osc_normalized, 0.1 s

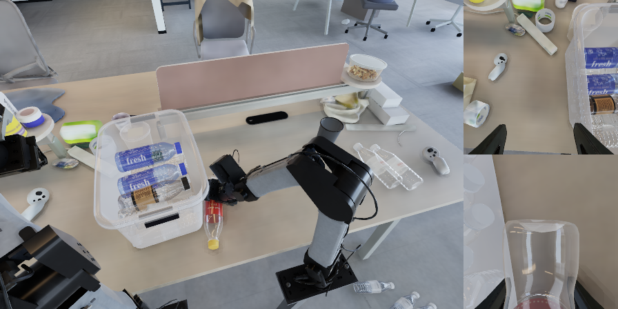R 325 -6 28, 48 38 -79, -15 -86 -49, 59. L 305 387 339, 54 3 -84, 6 -100 1, 70. Camera -115 45 719, 65 -18 -74, -26 -97 0

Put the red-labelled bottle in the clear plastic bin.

[0.006, -0.026, 0.058, 0.006, -0.011, -0.002, -0.14, 0.000, 0.000, 0.000, 0.000, 0.000, 0.000, -0.52]
